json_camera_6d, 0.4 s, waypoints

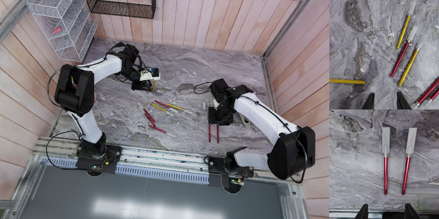R 232 62 826, -4 47 88, 99 11 -1, 39. L -76 -112 899, 60 39 70, -4 89 -46, 26. Camera 850, 2 -47 -88
{"right": {"position": [0.232, 0.062, 0.826], "rotation": [0.103, -0.876, 0.471, 0.994, 0.110, -0.014], "gripper": 0.039}, "left": {"position": [-0.076, -0.112, 0.899], "rotation": [0.802, -0.246, -0.545, -0.043, 0.886, -0.462], "gripper": 0.026}}

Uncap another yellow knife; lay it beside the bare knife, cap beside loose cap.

{"right": {"position": [0.236, 0.064, 0.824], "rotation": [0.108, -0.873, 0.475, 0.994, 0.111, -0.022], "gripper": 0.040}, "left": {"position": [-0.067, -0.062, 0.912], "rotation": [0.677, -0.044, -0.735, -0.435, 0.781, -0.447], "gripper": 0.027}}
